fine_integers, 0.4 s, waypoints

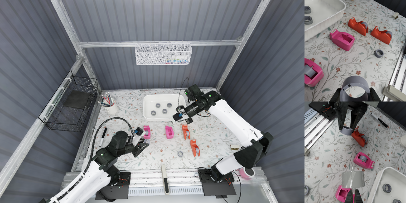R 223 -50 285, -13 72 -68, 85 44 30, 4. L 151 111 176, 38 -77 -51, -82 -54 20, 35. Camera -121 66 886, 63 0 -77, -2 -100 -1
22341,-5032,28474,-11676,-22126,-8538,387,15100,11050,17629,20759,-9737,10241,3507

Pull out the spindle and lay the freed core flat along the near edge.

22341,-5032,28474,-11672,-22130,-8551,0,13330,11862,9873,25999,-9031,5953,3104
